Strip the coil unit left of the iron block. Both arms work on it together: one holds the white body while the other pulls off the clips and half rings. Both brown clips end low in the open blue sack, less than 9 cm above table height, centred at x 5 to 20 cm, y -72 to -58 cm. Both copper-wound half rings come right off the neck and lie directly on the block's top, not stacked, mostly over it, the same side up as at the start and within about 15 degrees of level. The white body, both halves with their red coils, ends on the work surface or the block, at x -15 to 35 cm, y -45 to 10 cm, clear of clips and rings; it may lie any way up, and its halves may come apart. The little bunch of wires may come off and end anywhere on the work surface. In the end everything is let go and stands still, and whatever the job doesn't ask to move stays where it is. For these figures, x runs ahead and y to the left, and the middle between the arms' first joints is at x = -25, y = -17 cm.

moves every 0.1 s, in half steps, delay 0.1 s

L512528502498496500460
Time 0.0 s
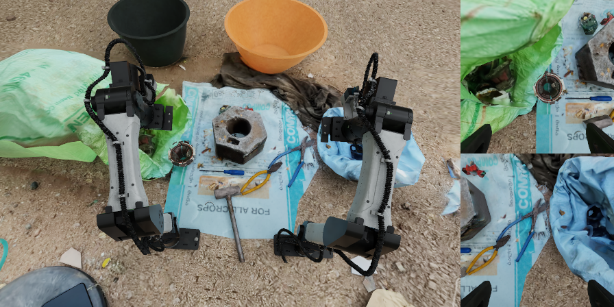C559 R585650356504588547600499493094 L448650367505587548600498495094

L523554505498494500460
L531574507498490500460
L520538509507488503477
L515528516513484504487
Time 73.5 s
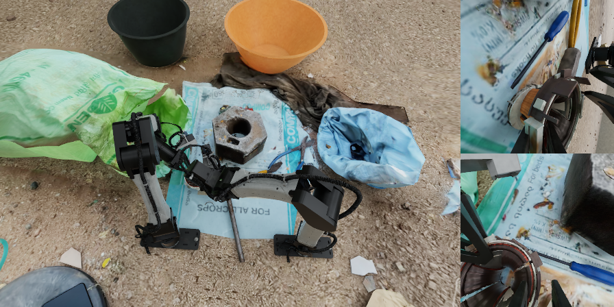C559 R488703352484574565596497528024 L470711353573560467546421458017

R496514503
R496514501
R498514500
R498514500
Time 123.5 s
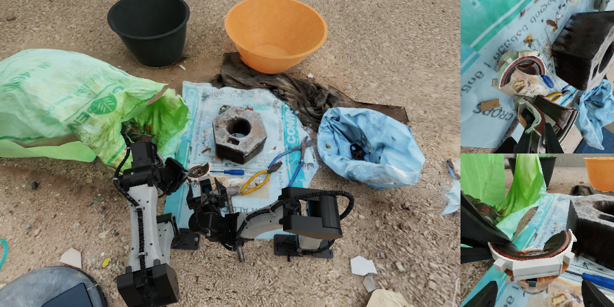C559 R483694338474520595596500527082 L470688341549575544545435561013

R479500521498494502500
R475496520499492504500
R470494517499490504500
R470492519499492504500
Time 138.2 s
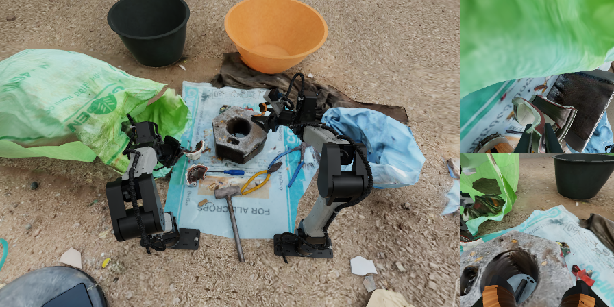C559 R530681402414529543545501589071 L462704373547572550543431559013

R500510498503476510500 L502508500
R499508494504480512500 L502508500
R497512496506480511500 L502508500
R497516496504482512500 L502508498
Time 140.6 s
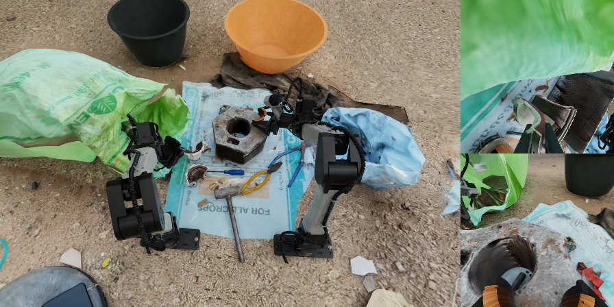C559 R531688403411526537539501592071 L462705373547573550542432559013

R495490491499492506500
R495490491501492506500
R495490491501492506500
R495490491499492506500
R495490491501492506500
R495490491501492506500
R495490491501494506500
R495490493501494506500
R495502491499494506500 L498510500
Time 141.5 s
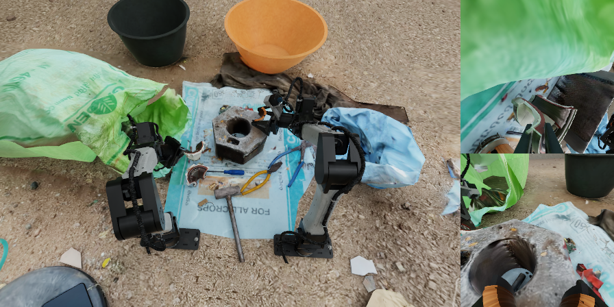C559 R531687403411526537538500592071 L462705373547573550542432559013

R497510490499494504500 L498518500
R496516488497492505500 L500522500
R498522486497494505500 L500524498
R498522486497494505500 L500520500
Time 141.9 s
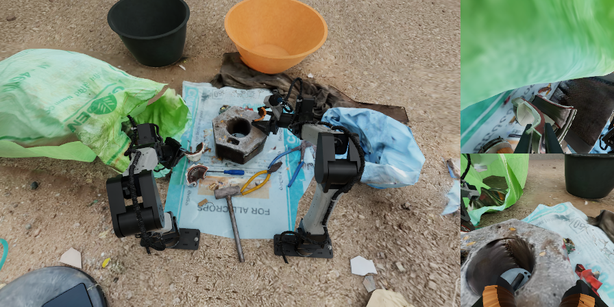C559 R531689403411526537538500592071 L463707373547573549542432560013

R498518486497494507500 L498516500
R497516490499494506500 L498516500
R497516490499492506500 L498516500
R496510488499492506500 L500512500
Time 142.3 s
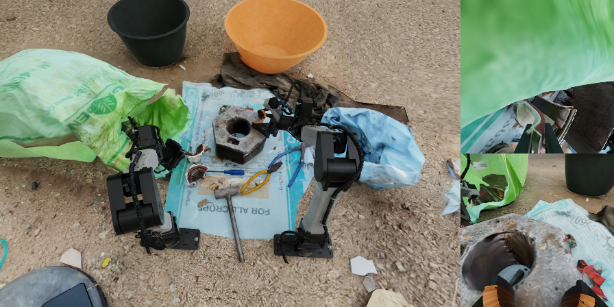C559 R531692403411525537538500592071 L462709373547573550542432559013

R496508488497494505500 L500510498
R496510488497494505500 L499510496
R496510488497496505500 L499510494
R496510488497496505500 L499510494
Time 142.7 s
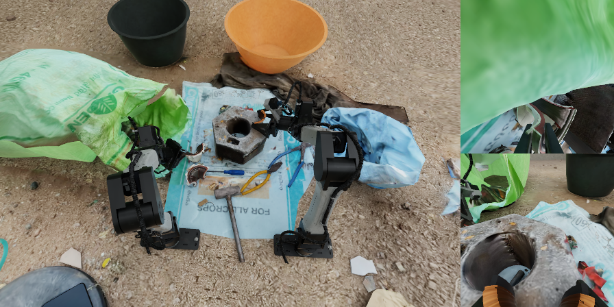C559 R531691403410524536537499593071 L462709374547572551542431559013

R497510490494496503500 L499510494
R497512490494496503500 L499510494
R497512490494496503500 L499510494
R497512490494496503500 L499510494
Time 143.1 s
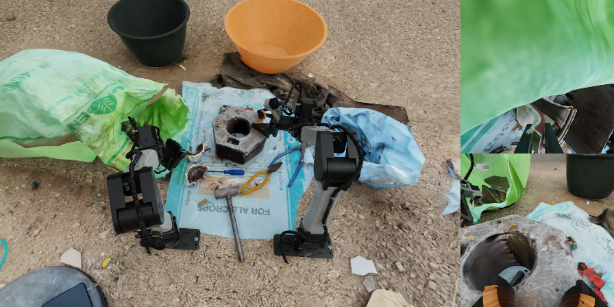C559 R531691403410524536537499593071 L462710374547572551542431558013

R497512490494496503500 L499510494
R497512490494496503500 L499510492
R497512490494496503500 L499510492
R497510490494496503500 L499510492
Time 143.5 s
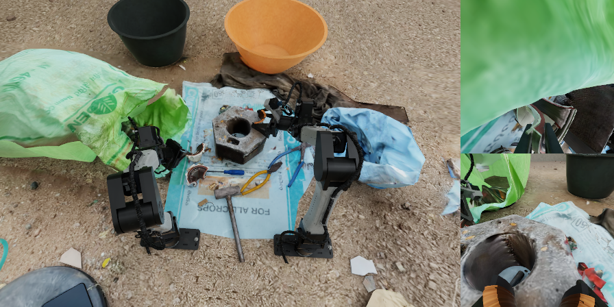C559 R531691403410524536537499593071 L463710374548572551542430558013

R497512490494496503500 L499510492
R497512490492498501500 L499510492
R499512492492498501500 L499510492
R499512492492498501500 L499508492
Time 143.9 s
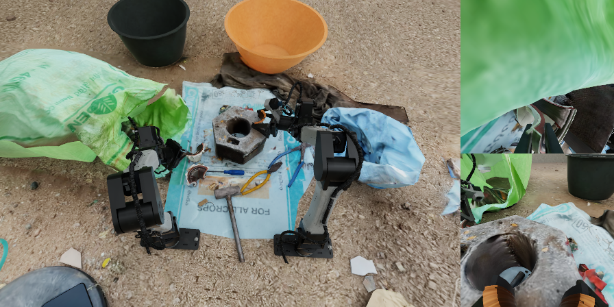C559 R531691402409523535536498593071 L463710374548571551542430558013

R499512492492498501500 L499508492
R499512492492498501500 L499508492
R499512492492498501500 L499508492
R499512492492498501500 L499508492
R499512492492498501500 L499508492
R499512494492500501500 L499508492
R499512494494500499500 L501508494
R499512496494500499500 L501508494
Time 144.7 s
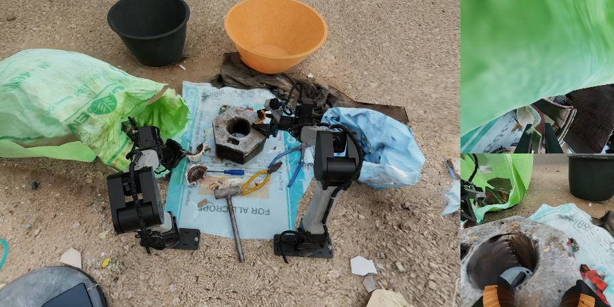C559 R531691402409522535535499594071 L463710374548571551542430558013

R500504498494500499500 L501504496
R500498500494500499500 L500500498
R500498500494500499514 L500500498496500499528
R500496500494500499514 L500500498496500499528
R500496500496500499510 L502498498496500499521
R498494502 L502490502
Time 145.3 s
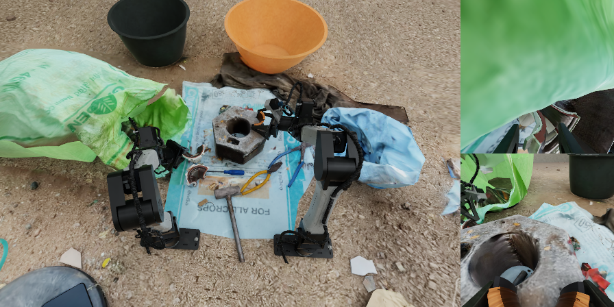C559 R531691402409523534535500594083 L462711373547573550542432560039

R498494502 L500488502
R500494502 L501488504
R498494502 L501486504
R498494502 L503486504
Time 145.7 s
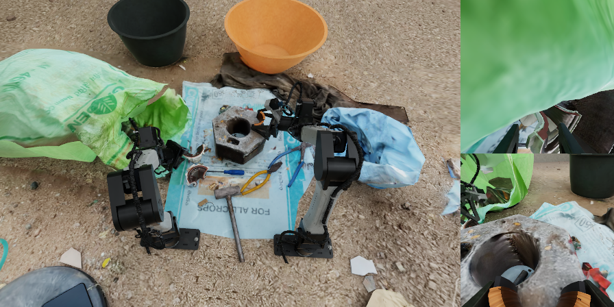C559 R531691402409523534535501594084 L462711373547573549542432560039

R521490495 L493472493
R542488486 L484458486
R562484479 L478436477
R569478474 L474412476508502501500
R561458459501508496500 L485406482514510502500
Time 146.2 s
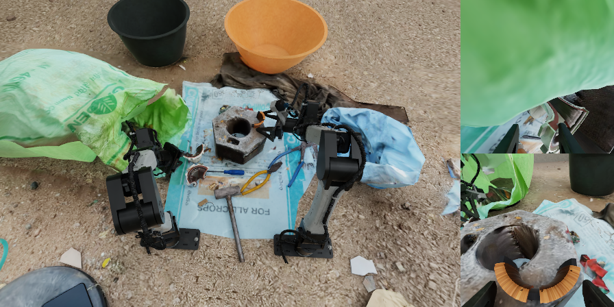C559 R539693400409523533535504594084 L459709369546575547541435564039

R551436446503510495500 L498416484514520500500
R537422438505512495500 L508432483512524498500
R522416430505514495500 L512444484512532498500
R513422421503516495500 L516448487514538498500
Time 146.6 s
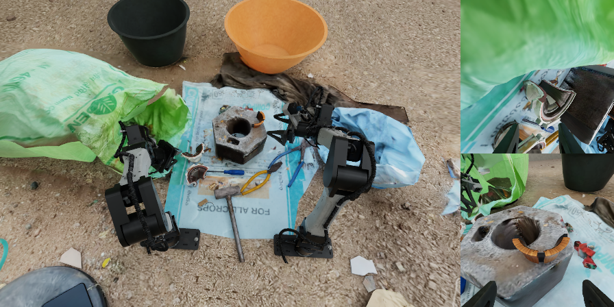C559 R547686392411524539541503591084 L457703366547575546547435559039

R505436426499518496500 L517452493516540498500
R490452433499522494500 L517458493516540498500
R474466435497524494500 L517462491516540498500
R464474437497526492500 L517460491516540498500
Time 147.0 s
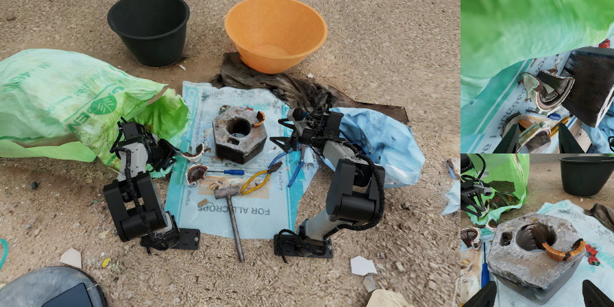C559 R546681378414525545547505588084 L458701365553575540558434548039

R455468442503526491500 L517460493516540498500
R452466449507528491500 L517460493516540496500
R454468450507530493500 L517460493516540496500
R474472474507528495500 L516462496513530494500
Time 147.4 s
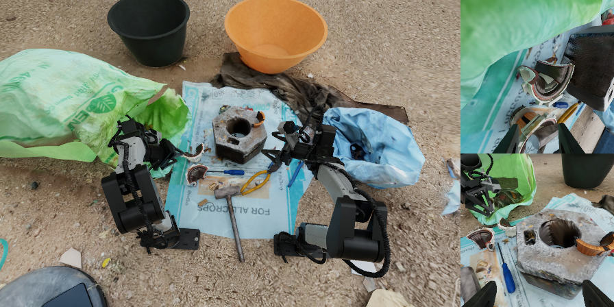C559 R536680365418530549552506585084 L459700364558575532567434534039

R475474479508530497500 L515462494513530494500
R470480476508534497500 L517464491513534494500
R460482463508532497500 L517464493513536494500
R459478466510536497500 L519466491516538496500
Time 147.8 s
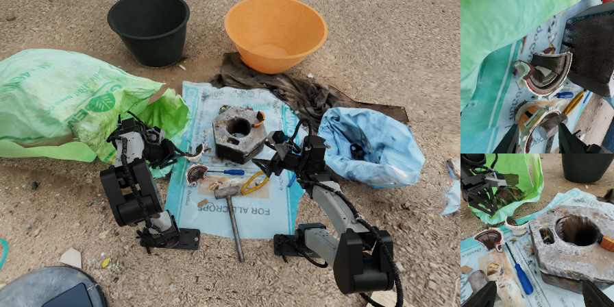C559 R529681358421533552557506582084 L460700363561575526571434524039

R462482477510540499500 L521466489516542496500
R472490486508540499500 L519466489513538494500
R475494494508544501500 L519470489512540496500
R473490498511546504500 L520474487512542496500
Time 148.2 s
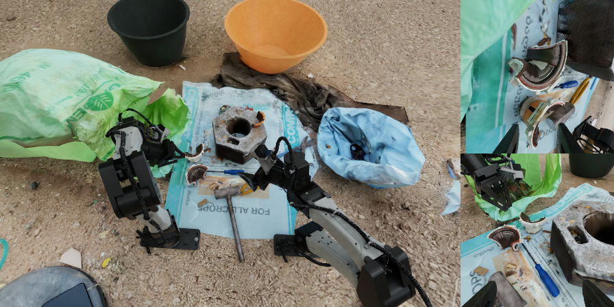C559 R517685347426538555561503579084 L460699362564575518575434507039

R478480503515542506500 L520474485510538497500
R477476506516546510500 L518476483510540499500
R473472508516548512500 L516478484510542499500
R472472504516542514500 L516478484508538499500
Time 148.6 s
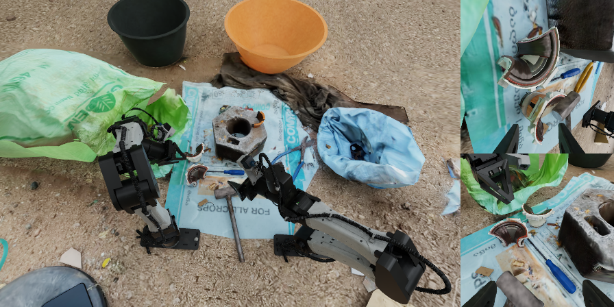C559 R508690341432542560566499575084 L462700360566575509575435489039

R481468511517544518500 L514480484506534499500
R489462518515544520500 L514480484504530499500
R484454515515538522500 L512478486504528499500
R486450514516534524500 L512478488504524497500
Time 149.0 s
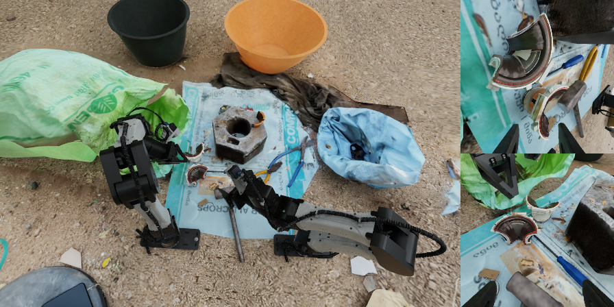C559 R503696337440546566572495569084 L463701359565576501574437476039

R486442516516532526500 L510476488501520496500
R487436518516528528500 L510476488501516496500
R491432520514524528500 L511474490499512496500
R493428523514522528500 L514476486502524498500
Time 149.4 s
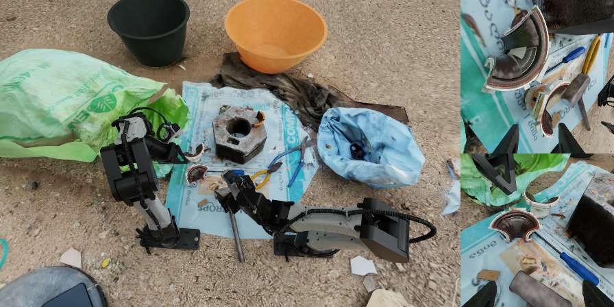C559 R502698336444545570576493565084 L463701359564576498573438470039

R493428521512518529500 L516480484504536499500
R493430519512516527500 L514480484502532498500
R490430518512516525500 L513482480502536500500
R492432517512516525500 L513482478504542499500
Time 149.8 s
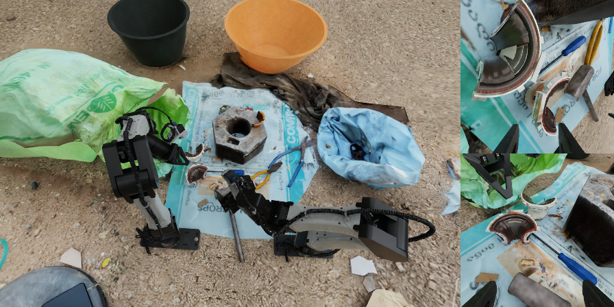C559 R502697337446544571577493563084 L464702358562578491569441458039

R490432518512514525500 L513478480502534500500
R492434517512514525500 L512476484499522496500
R492434517512514525500 L508474485497512496500
R492434517512514525500 L506472489497506494500
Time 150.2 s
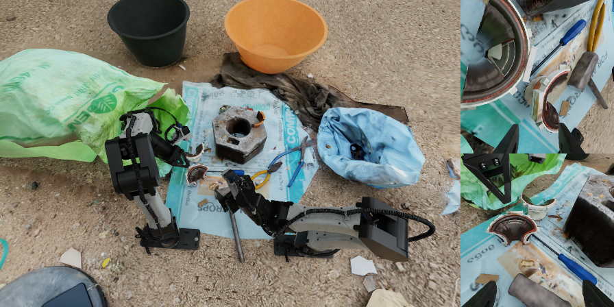C559 R502697337446544572577493563084 L465703357559579485563443447039

R492434517512514525500 L508472489495504495500
R492434517512514525500 L509472491495504495500
R492438515511512523500 L509472491495502495500
R498452512509510517500 L509472491495502495500
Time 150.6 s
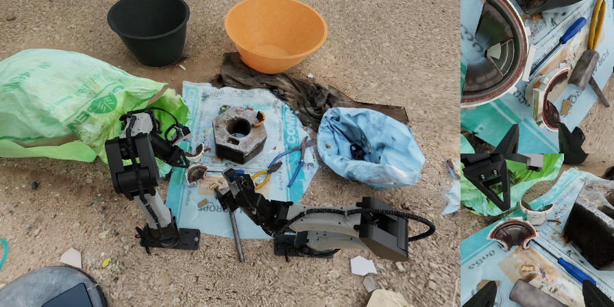C559 R501693338446539574580496560084 L465703356559580485563444446039

R501470508506506511500 L509472491495502495500
R505480505503504506500 L509472491495502495500
R503484504503504506500 L509472491495502495500
R505484503503504506500 L509474491495502495500
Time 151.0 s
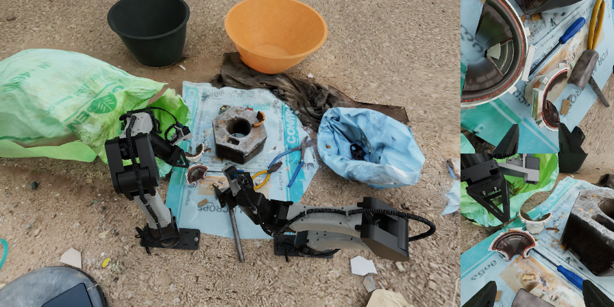C559 R500691338446536576581498559084 L465702357559580485563444446039

R505486503503504504500 L508480489493502495500
R502486502 L508486489495500495500
R502486502 L507490491495500495500
R502486502 L507492493
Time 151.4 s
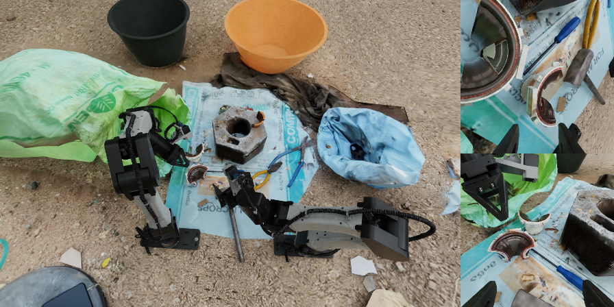C559 R501691339446536576581498558084 L465701356559579483562443446039

R502486502 L507492495
R502488502 L505492495
R502488502 L506492497
R502488502 L506494497
R502488502 L506494497
R502488502 L506494497
R502490502 L506494497
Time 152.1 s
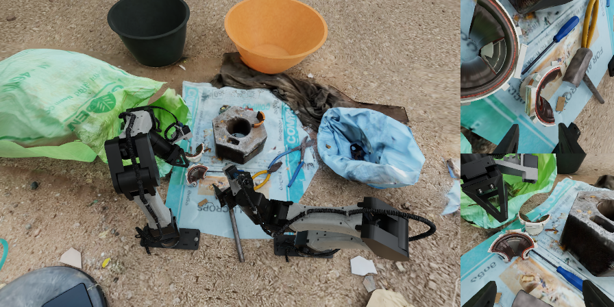C559 R501690339446535577581498558084 L465700356559579483562442446039

R502492500 L506494497
L506494497
L506494499
L506496499
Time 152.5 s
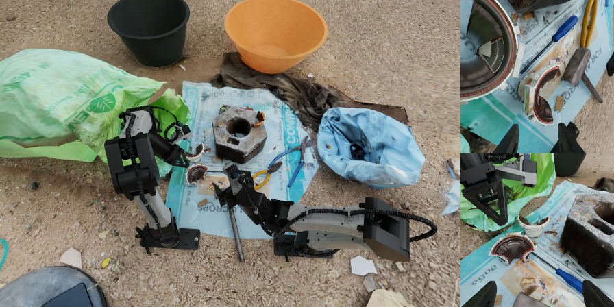C559 R501689339446534577582499558084 L465700355559578482561442447039

L504498501
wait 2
R502504500
R502504500
R502504500 L508514499497500496500
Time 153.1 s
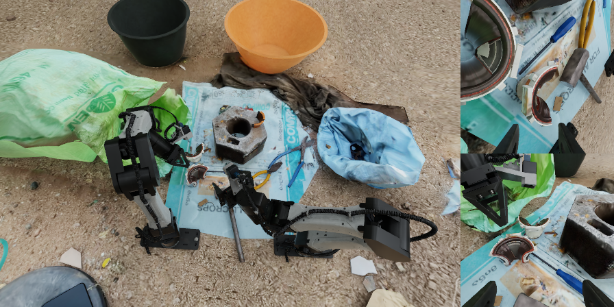C559 R501688339446534577582499558084 L465700355560578482561441447039

R502504500 L514528498495500495500
R502504500 L518540495495500493500
R502506500 L519546495495498493500
R502506500 L514542498
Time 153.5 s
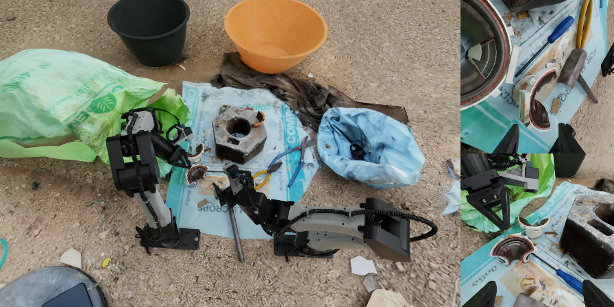C559 R501688339446534577582499558084 L468703354563575478558436450039

R502506500 L513536504
R502506500 L511532504
R502506500 L510532502502496500500
R502506500 L507528503
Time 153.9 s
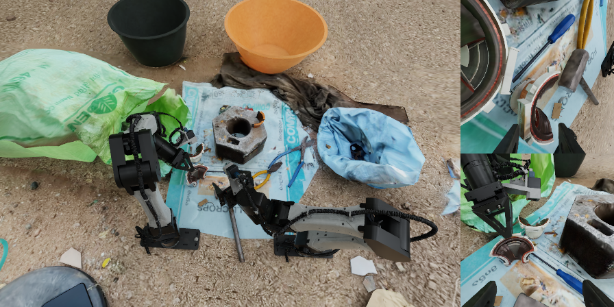C559 R501688339446534577582499558084 L470706354564574478557435449039

R502506500 L507528503
R502504500 L510528501
R502504500 L512528498
R502504500 L508524499
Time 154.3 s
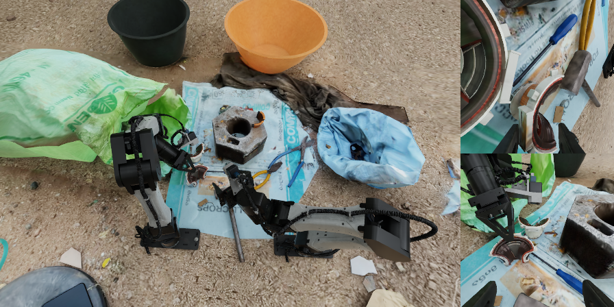C559 R501688339446534577582499558084 L471708353564573478556435449039

L505520503
L501516504
L500514502
L500514500
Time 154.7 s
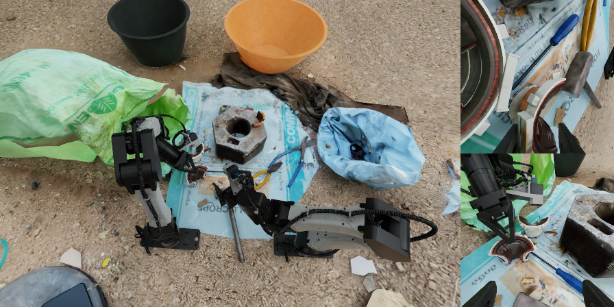C559 R501689339446534577582498558084 L472709353564573478557435449039

L500514500
L500514500
L500514500
L500514500
L500512502
L501506504
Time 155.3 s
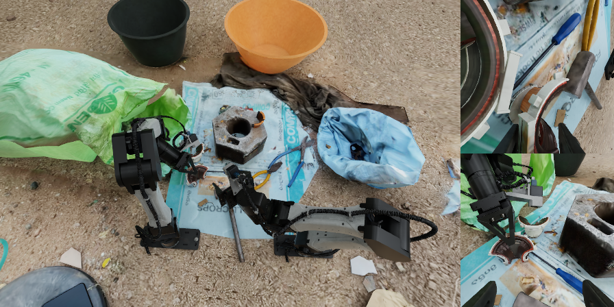C559 R501689339446534577582498558084 L472710353564573478557435450039

L499502504
hold
hold
hold
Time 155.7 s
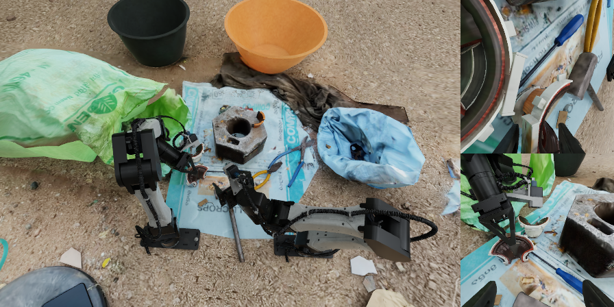C559 R501689339446534577582498558084 L472711353564574479558436450039

L500500500500500500494
L500500500500500500494
L500500500500500500489
L500500500500500500489
L500500500500500500489
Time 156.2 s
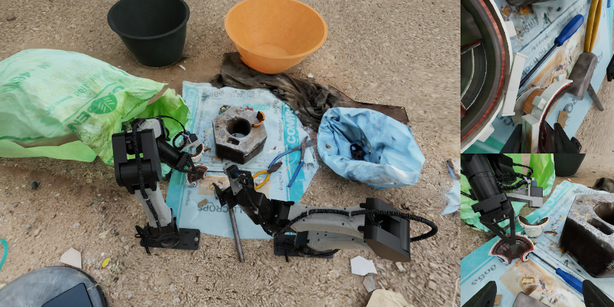C559 R501689339446534577582498558084 L472711353564574479558436450025

L500500500500500500489
L500500500500500500489
L500500500500500500491
L500500500500500500491
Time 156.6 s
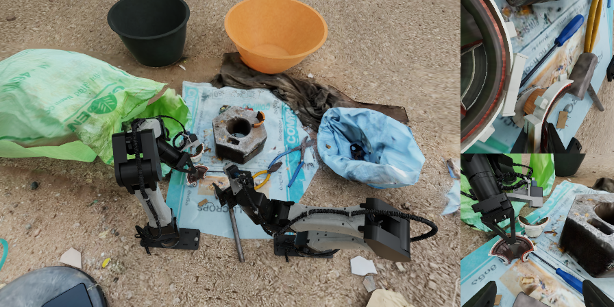C559 R501689339446534577582498558084 L472711354564574480558436450017

L500500500500500500494
L500500500500500500504
hold
hold
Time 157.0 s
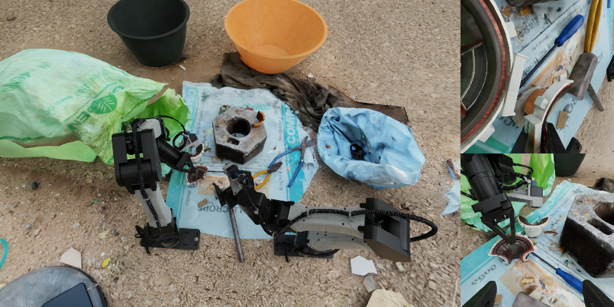C559 R501689339446534577582498558084 L472711354564574480558436450017

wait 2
L502490498490500487500
L502480498478500475500
L504466497480500477500
L503450493485500482500
L504448487494490489500
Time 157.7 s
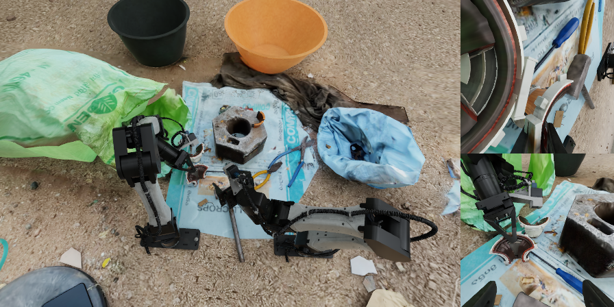C559 R501689339446534577582498558084 L472711354569568475554429455017

L502448486495476491500
L497456482497460490500
L497460480497450492500
L496470486499444494500
